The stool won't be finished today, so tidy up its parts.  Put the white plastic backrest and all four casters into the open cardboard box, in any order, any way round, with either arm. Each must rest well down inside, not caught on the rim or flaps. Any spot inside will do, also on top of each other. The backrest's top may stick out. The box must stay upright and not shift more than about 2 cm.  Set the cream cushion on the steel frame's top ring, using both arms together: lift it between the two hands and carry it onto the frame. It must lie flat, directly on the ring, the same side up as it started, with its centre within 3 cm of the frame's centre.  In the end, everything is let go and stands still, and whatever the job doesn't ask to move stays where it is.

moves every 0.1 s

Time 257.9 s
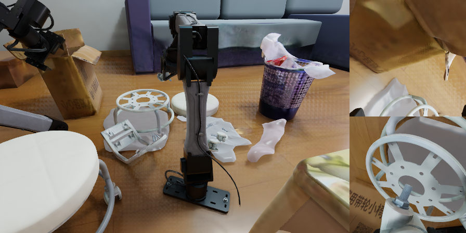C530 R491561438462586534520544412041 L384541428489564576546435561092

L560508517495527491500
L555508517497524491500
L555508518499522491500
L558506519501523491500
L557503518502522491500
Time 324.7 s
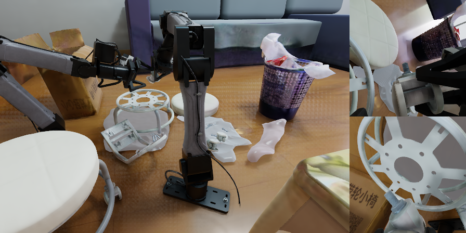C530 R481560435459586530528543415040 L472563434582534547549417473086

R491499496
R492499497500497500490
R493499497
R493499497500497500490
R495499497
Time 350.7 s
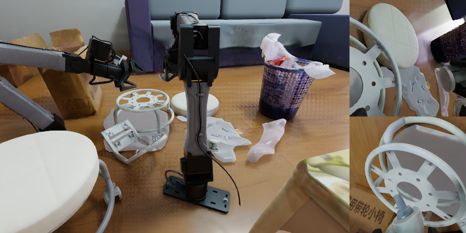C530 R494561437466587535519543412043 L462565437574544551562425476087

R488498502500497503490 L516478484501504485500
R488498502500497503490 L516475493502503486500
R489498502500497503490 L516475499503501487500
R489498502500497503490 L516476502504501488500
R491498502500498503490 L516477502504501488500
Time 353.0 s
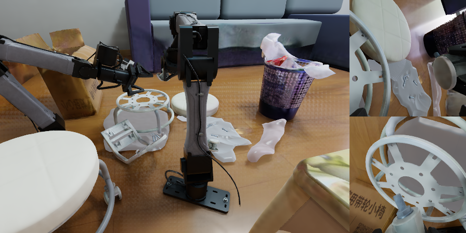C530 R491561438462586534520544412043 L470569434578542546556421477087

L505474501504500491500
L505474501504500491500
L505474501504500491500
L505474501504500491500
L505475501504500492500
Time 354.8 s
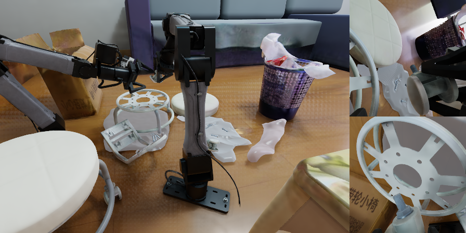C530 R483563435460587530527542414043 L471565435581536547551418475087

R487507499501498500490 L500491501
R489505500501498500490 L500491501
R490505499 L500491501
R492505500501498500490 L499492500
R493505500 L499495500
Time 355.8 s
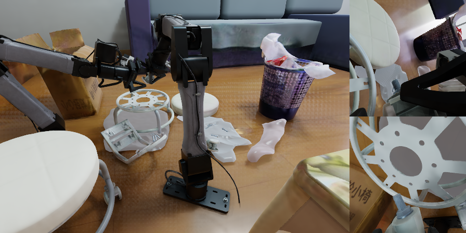C530 R475563433457586527533543416043 L472563435581535547550418474087

R499505502 L498497500
R500504502 L499497500
R501504502 L499498500501500499460
R501505502 L499498500501500500460
R501504502 L499498500501500500465
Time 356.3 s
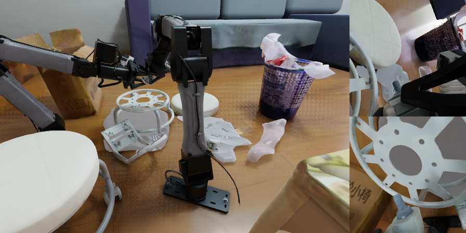C530 R475563433457586527533543416043 L471564435581536547551418475050

R501504502 L500496499501500499484
R501504502 L500496499501500498485
R501504502 L500496499501500498485
R501504502 L500496499501500499485
R502504503 L500495499
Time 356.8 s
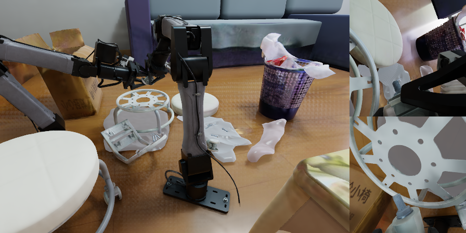C530 R475564433457586527532542415043 L471565435580537547552418475050

R502502503 L501493500
R502499502 L501491500502500497490
R502498502 L502490500502501496490
R502498503 L502490500502501496490
R502498502 L502490500502501496490
R502498502 L502490500502501496490
R502498502 L502490500502501496490
R502498502 L502490500502501496490
R503498502 L502490499502501496490
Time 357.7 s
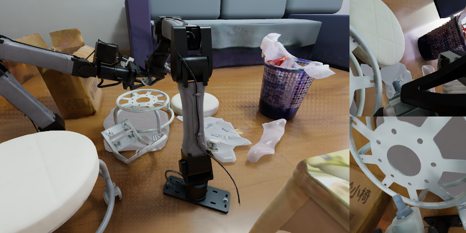C530 R474565433456586526532542415043 L471565435580538547553419475050

R503498502 L502490499502501496490
R503498502 L502491499502501496490
R503498502 L502490499502500496490
R503498502 L502490499502500496490
R503498502 L502491499502500496490
R502498502 L502491499501500496490
R502499502 L502491499501500496490
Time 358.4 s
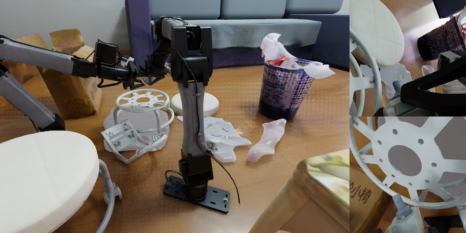C530 R475564433456586527532543415043 L471565435580537547553419474050

R502499502 L502492499501500496490
R502499502 L502492499501500496490
R502499502 L502492499501500496490
R502499502 L502492499501500496490
R502499502 L502492499501500496490
R502500502 L502492499501500496490
R502500501 L501493499501500497490
L501493499501500497490
L501494499500500497490
L501494499500500497490
L501494499500500497490
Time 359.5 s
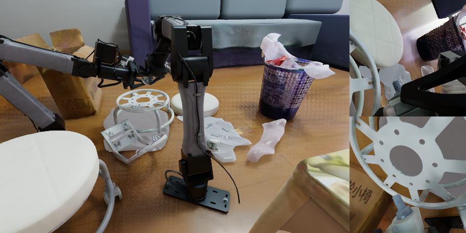C530 R475564433457586528532544416043 L471564435580537547553419474050

R500502501499499499540 L501494499500500497490
R500501501499499499540 L501494499500500497490
R499501500499499500538 L500497499
R498501498498498501512 L498511500498499504490
R497501497498498501506 L498518501497499507490
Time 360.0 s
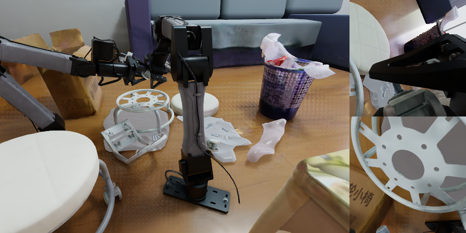C530 R475564434459586530532544416091 L472558435583527548544415471050

R497501496498498501500 L497519500497499507490
R497501496497498501500 L497520501497499508490
R497501496497498502500 L497520501497499508490
R497501496497498502500 L497520501497499508490
R497501495497498502500 L497520501497499508490
R500502497497498502500 L497520501497499508490
R503503500497498502500 L497520501497499508490
R516505506497498501500 L496519500497499508490
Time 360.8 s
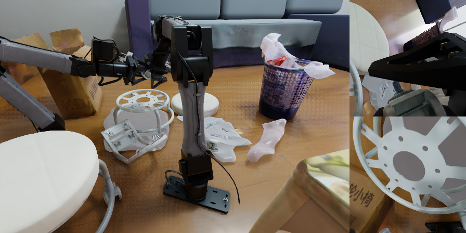C530 R476564435459586531532545417091 L472558435584527548544415471050

R528507513496498501500 L495518500497499508490
R525508512496498502500 L495518500497499508490
R526509509495496502500 L490513498497499508490
R525509504495493503500 L486508496497499507490
R522506502495493503500 L484506496498499507490
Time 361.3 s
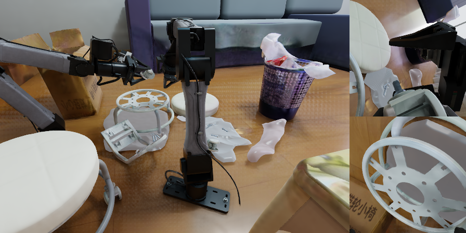C530 R491566442463587533532546417091 L471557434583528548545415471050

R527508496497490500500 L479500504500496508490
R527509488499486496500 L475498512501493510490
R523509482500482494500 L472497525503490512490
R521511477499481493500 L471495535504488513490
R518508473500482492500 L471499539505487514490
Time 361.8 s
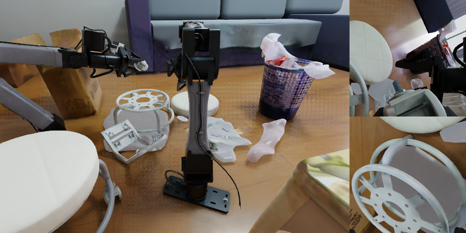C530 R503571442466589531547545424091 L463548440579526556548417471050

R517503472501482492500 L472502538504487515490
R517498471502483492500 L472507539504487516490
R518496473503483492500 L471508541503486517490
R513497476501487494500 L477513533501488516490
R513499477500486494500 L475512532501488516490
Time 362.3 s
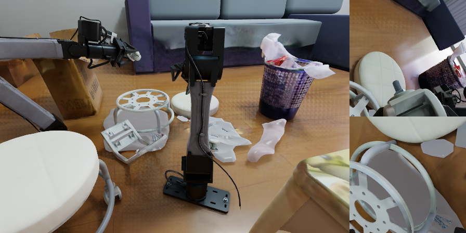C530 R510572437472591530563542434091 L455542452570525567556422471050

R514500476500486494500 L471511533501487517490
R516501473500485493500 L465508539502484517490
R512499475499488495500 L471510531501486515490
R511498476500487494500 L470511529500487516490
R511500475499485494500 L466511531499486517490
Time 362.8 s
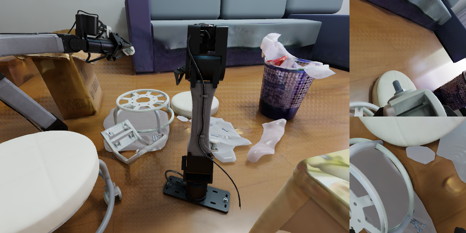C530 R516574433477593530575536445091 L448538462559525577565429473050

R515502472499484493500 L460508536499484517490
R511499476499487495500 L467510529498487515490
R510500475498487495500 L466512526497487516490
R510500474498486495500 L463513526497487517490
R513502471498484494500 L457510530497484517490
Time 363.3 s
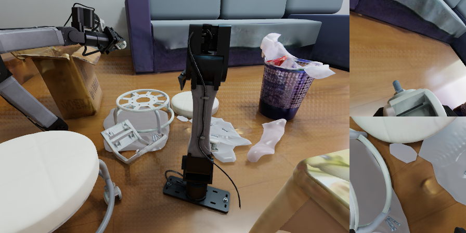C530 R521576428483594528586528458091 L437533472545526585575437479050

R510501474498487496500 L464513524496487515490
R508500474498486496484 L463513523495487515490
R508501474497485495484 L460514522495487516490
R510502471497484494492 L453511526495485517490
R507501475497487496500 L461513520494487515490
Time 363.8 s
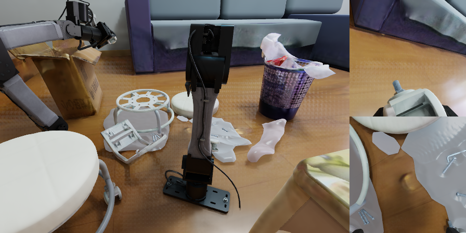C530 R527578421488596525595518474076 L422528482529525592583446489050

R507501474497486496500 L461514518494487515490
R507501473497485496500 L458515517493487516490
R509504470496484496500 L450513520492485517490
R506501475496487497500 L458514517492487514490
R505501475496486497500 L458516514491487514490
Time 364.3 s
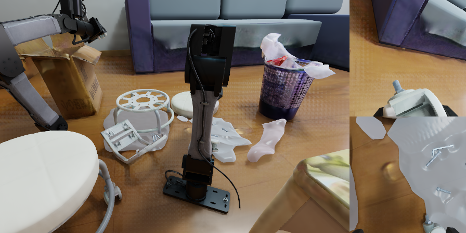C530 R532580415493597523599510489076 L409524487514526596589454499050

R504502473496485497500 L456518512490487515490
R506505469495484496500 L448516514490485516490
R504502474496487498500 L457517512490487514490
R504502475496486498500 L456519509489487514490
R504503473495485498500 L454521508487487514490
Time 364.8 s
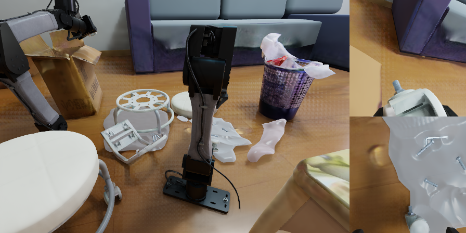C530 R535582409497598520600503503076 L397521491501527596593463509050

R505505470494483497500 L445520509487485515490
R502502475495486498500 L456521507487488512490
R501502474495485498500 L456525505485489512490
R502504472494485499500 L454527503484489512490
R503506468494483498500 L446528503482487513490
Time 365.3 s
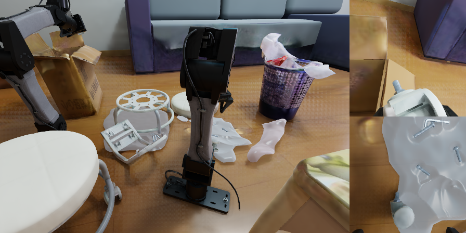C530 R538585401501599515598495521076 L380520494484530594594475524050

R501503475495487500500 L459528502484490511490
R499503476495486500500 L461534500481491510490
R500505475494485500500 L458539498479491510490
R500508471493484499500 L451541498477490510490
R500514474494486500500 L453549497474492508490
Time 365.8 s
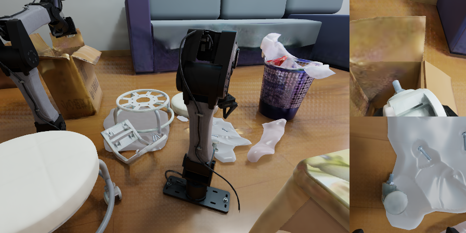C530 R541589394504599510592492538076 L365524496472539588593487535049

R498518479495488500500 L459556495472494507490
R497520484496490501500 L465558493472496505490
R497522489497493502500 L473563491471498502490
R497524494499496503500 L480565490470500500490
R496521496500498503500 L485561490472501498490
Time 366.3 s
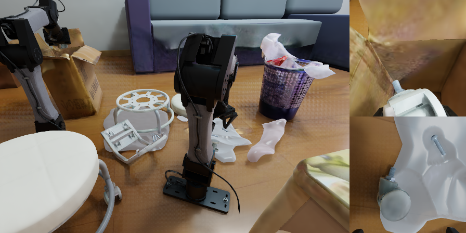C530 R541599390506600507588491547076 L354538496465556575591501542049

R495515497500499503500 L491564488472503496490
R495508498500499503500 L495566485472504494490
R495505497499499504500 L498562484473504494490
R494503495498499504500 L502565481472504493490
R493502494498500505500 L505568478471505491490
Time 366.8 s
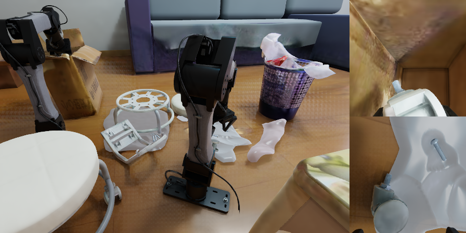C530 R542602391507599510587489547076 L353553495471571564593504537049

R493501493497500505500 L505564477472504491490
R492501492497500505500 L506567473471504490490
R492501492497500505500 L509570469469504490490
R492501492497500505500 L509565469470504490490
R492501492497500505500 L511568463468504489490
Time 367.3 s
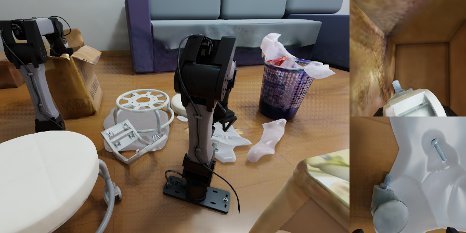C530 R542602391507599510587489547076 L356566492480584551595503532049

R492501492497500505500 L513570459467504488490
R492501492497500505500 L512563459469503489490
R492500491497500505500 L513562454467503488490
R492500491496500505500 L514561450466503488490
R492500491496500505500 L513555452468503489490
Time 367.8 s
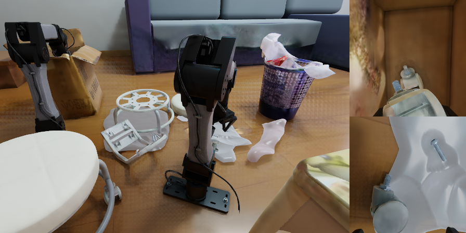C530 R542602391507599510587489547076 L359580486489594533596501528049

R492500492497500505500 L515555446466503488490
R492500492497500505500 L516551444466502487490
R492500492497500505500 L515546445468502488490
R492500492497500505500 L515542446468502488490
R492500492497500505500 L514537448470501489490
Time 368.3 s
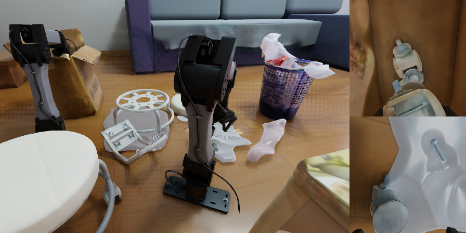C530 R542602391508599510587489547076 L363589480497599516597498525049

R492500492497500505500 L513534449471501489490
R492500492497500505500 L512532449472501490490
R492500492497500505500 L511528452474501491490
R493500493497500505500 L510527454475501491490
R493500493497500504500 L509525456476500492490
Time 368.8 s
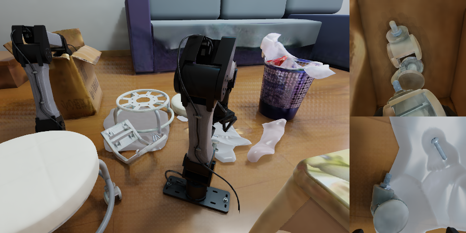C530 R542602391507599509587489547076 L365594476501600508597497525049

R493500494497500504500 L509526456476500492490
R494500495498500504500 L510526455476500492490
R494500496498500504500 L509524456477500492490
R494500496498500504500 L508522458478500492490
R494500496498500504500 L508520460478500493490
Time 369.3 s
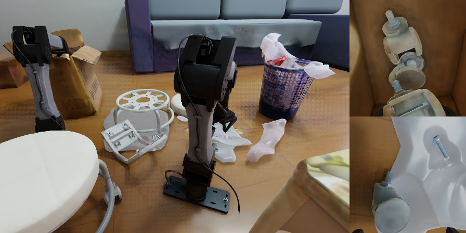C530 R542602390507599509588490547076 L365597474503600504597496525049

R494500496498500504500 L507519461479500493490
R494500496498500504500 L507518461479500493490
R494499496498500504500 L507517461479500494490
R494499497499500503500 L507517461479500494490
R496499499 L507517461479500494514
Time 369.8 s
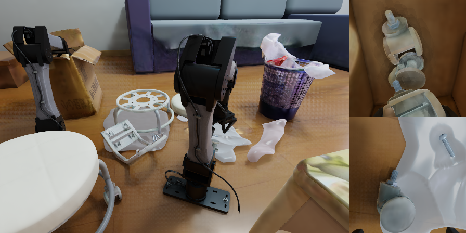C530 R541602389505600507588492547076 L365597474504600503597496525050

R497499500 L507517461479500494514
R498499500 L507517461480500494511
R498499500 L506514463481500494500
R498499500 L506508468484500495500
R498499500 L506502473487501496500
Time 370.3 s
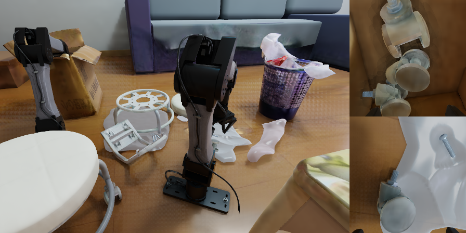C530 R541602389505600507588492547076 L365601470506600496597496526061

R498499500 L506502474488501496500
R498499500 L506502475488501496500
L506502475488500496500
L506502475488500496500
L506502475488500496500
L506502475488500496500
L506502475488500496500
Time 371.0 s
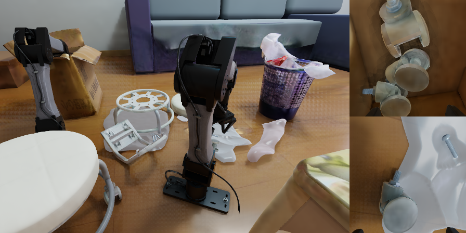C530 R540602389504600507588493547076 L366601470506600495597496525061

L506502475488500496500
L505501477489500497500
L505500480491500497500
L504500485493500498500
L503500487494500498500
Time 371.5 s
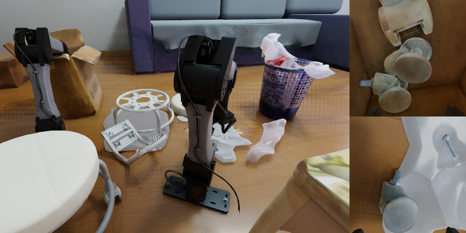C530 R540602389504600507588493547076 L366601467508599490597495525061

L503500488495500499500
L503500488495500499500
L503500489495500499500
L503499489495500499500
L503499490495500499500
L503499490495500499500
L503499490495500499500
L503499490495500499500
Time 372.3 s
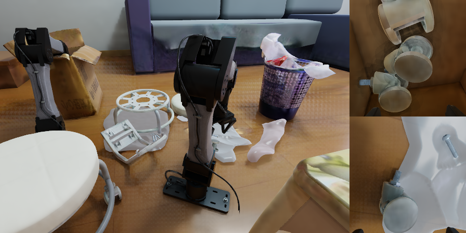C530 R540602389504600507588493547076 L366602467508599489597495526061

L503499490496500499500
L502499492496500499500
L502499494
L501499495
L501499496
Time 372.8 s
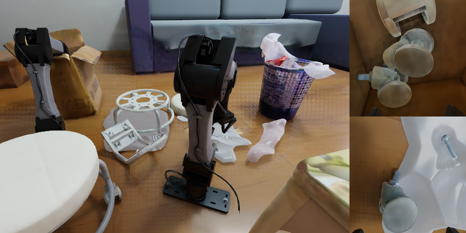C530 R540602389504600507588493547076 L367602465509599486597495526062

L501499497
L501499497
R500502500 L500498500500500500500
R500505500 L499496503502500501500
R499513500 L495492514508500502500
R498522500 L492487526514500503500
R498530499 L488482540521500505500
R499535499 L484476551527500507500
R500529502 L486476547525500507500
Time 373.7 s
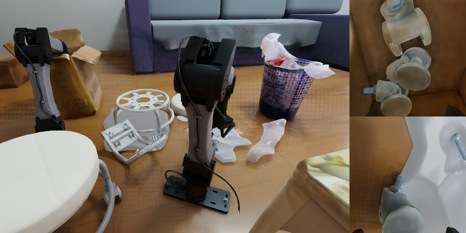C530 R540608388504600507588493547076 L365601471506600496597495525062

R501527503 L485471549526499507500
R501525503 L484465552529499508500
R500523501 L485464547527499507500
R500520500 L484458548529498508500
R499517500 L483450550531497509500
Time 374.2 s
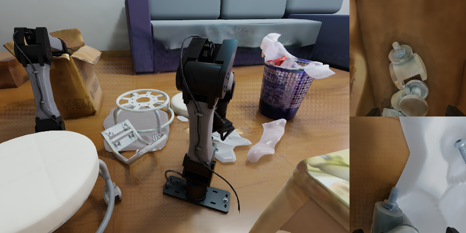C530 R541612390505600509588492547076 L362598482502599514597495525062

R499516499 L484449546530497509500
R498515497 L483442546531497510500
R498514496 L482437546532496510500
R498514496497500501500 L482439543530495510500
R498514496497500501460 L481433541531495510500
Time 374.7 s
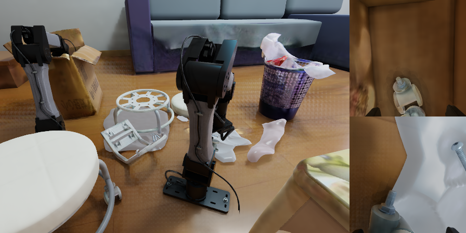C530 R541612390505599509588491547067 L359590492497594535597495524062

R498513496497500501460 L479428539531494511500
R498513496498500501469 L482435533527495510500
R498513496498500501478 L483436530526495510500
R498512496498500501478 L482432528527494511500
R498513496498500501478 L480424529530493512500
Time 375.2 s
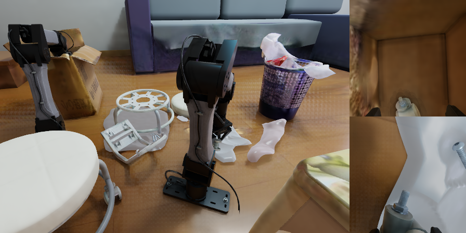C530 R541613390505599509588492547048 L357581499492587549597495525062

R498513496 L482428525527494511500
R498513496 L482428523526494511500
R498512495 L482423522528493511500
R498513495 L484432518525493510500
R497512494497500501490 L483423518527493511500
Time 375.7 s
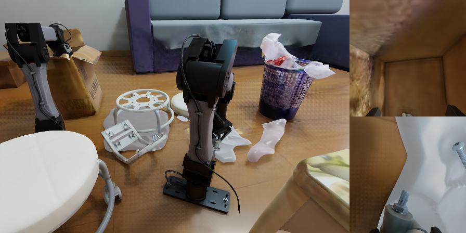C530 R541613390505599509588492547048 L354572503487579560597496526062

R497512495497500501490 L485430515524494510500
R497512495497500501490 L485429515525494510500
R497509495497500501490 L487421514527493510500
R498509495497500501490 L488426512526493509500
R498506496497500501490 L489416512529493510500
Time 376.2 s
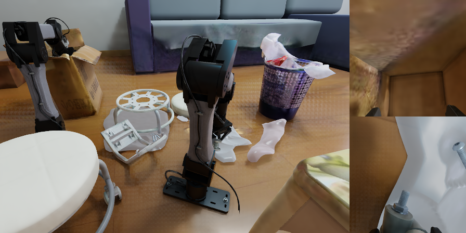C530 R541613390505599509588491547048 L353563505482571568596498528062

R498505497 L491424511526494509500
R498503497 L491423510526494509500
R499487498 L499411508530494508500
R499487498 L499416507529494508500
R499488499 L499422506526494507500
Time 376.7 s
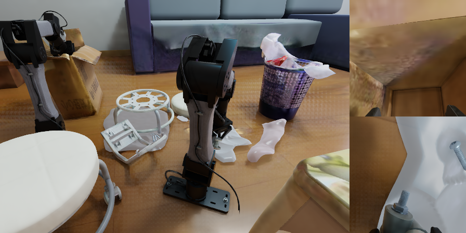C530 R541611390504600508588492547048 L352553507477561576595498530062

R499477499 L505413505530495507500
R498480497 L503424505527495506500
R498466502500503501490 L519414502531497503500
R497475499 L516423500528497503500
R495467500500505501490 L528418497531498500500
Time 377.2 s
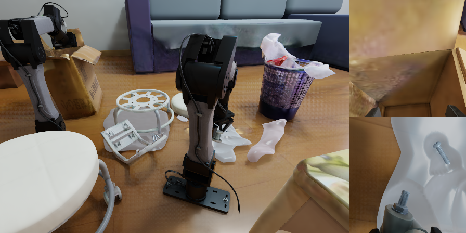C530 R541603392504600509588492546048 L357542508477550583596495529062

R493472503501509502490 L533428495529499498500
R492474508502512503490 L539436494527501495500
R492479511503515504490 L541441493526502494500
R493486507501512504490 L526446494523499495500
R492489509501513504490 L526450492521500493500
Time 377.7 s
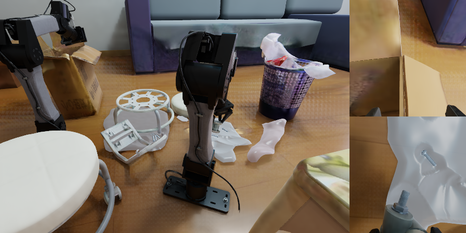C530 R540594395503599512593493535048 L374533506487539591597485521062

R492491512501515504490 L529453490521501492500
R492490516502517505490 L538456487520503491500
R494493514501514504490 L530455489520501492500
R494493514501515505490 L529454488519501491500
R492493515501515505490 L529458487518502490500
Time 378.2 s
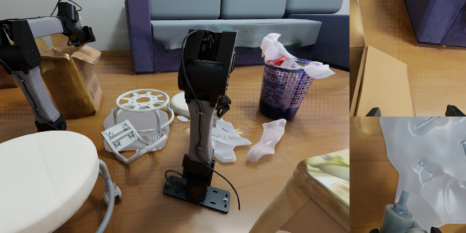C530 R538590400501599516598496520048 L388534504497537593596476512062

R491491518502517506490 L536462484517504489500
R493493515502514505490 L528461487517502491500
R493492514502515506490 L528461486517502490500
R492492515501515506490 L529462485516503488500
R491491519502516506490 L535465481515504487500
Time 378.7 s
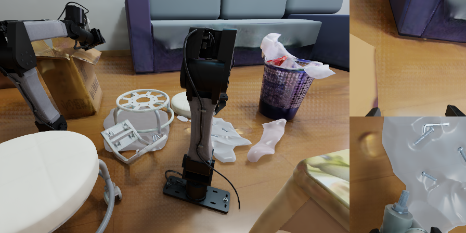C530 R536587405499598519600501503048 L402537499509537592594467504062

R492493516501513505490 L526462485515503489500
R492493515501514506490 L526463483515503488500
R492492516501516506490 L528465482514504487500
R490491519501517507490 L536469478513506486500
R491493516501514506490 L528465483514504487500
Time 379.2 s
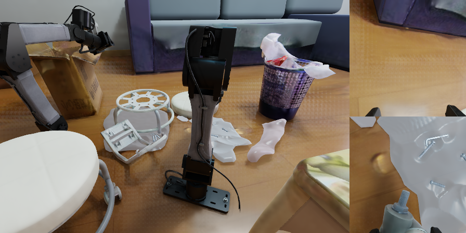C530 R533583411496597523599507487048 L416541492521538590591459496062

R491493515501514507490 L526465482513504487500
R491493515501515507490 L527466480512504486500
R489491518501516508490 L533470475511506485500
R491493516501513506490 L525467480512505486500
R490493516500514507490 L523468479511504485526
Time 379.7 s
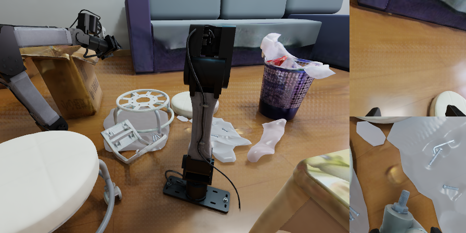C530 R530580415493596526595515473048 L427544485532540586587452490068

R489493516500515507490 L525469478511505484526
R488491519500516508490 L533472472510507484513
R490494515500513507490 L525469478510505485500
R490494515500514507490 L523468478509505484500
R489493515500514508490 L523469476509505483500
